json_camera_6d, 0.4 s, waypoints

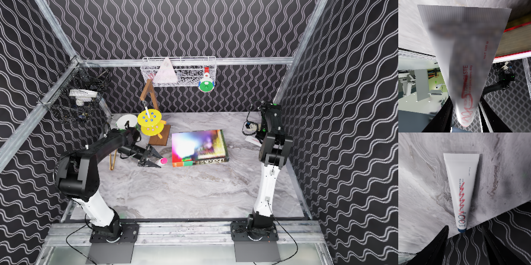R 381 40 995, 20 63 75, 59 -69 42, 58. L -186 142 805, 86 43 26, 28 -83 48, 37. Camera 867, -1 -63 -78
{"right": {"position": [0.381, 0.040, 0.995], "rotation": [-0.786, -0.358, 0.504, 0.585, -0.693, 0.421], "gripper": 0.058}, "left": {"position": [-0.186, 0.142, 0.805], "rotation": [-0.421, 0.343, 0.840, 0.277, -0.833, 0.479], "gripper": 0.037}}

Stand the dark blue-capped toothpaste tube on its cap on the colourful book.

{"right": {"position": [0.385, 0.050, 1.000], "rotation": [-0.789, -0.347, 0.507, 0.582, -0.686, 0.436], "gripper": 0.058}, "left": {"position": [-0.186, 0.142, 0.805], "rotation": [-0.421, 0.344, 0.839, 0.277, -0.832, 0.480], "gripper": 0.000}}
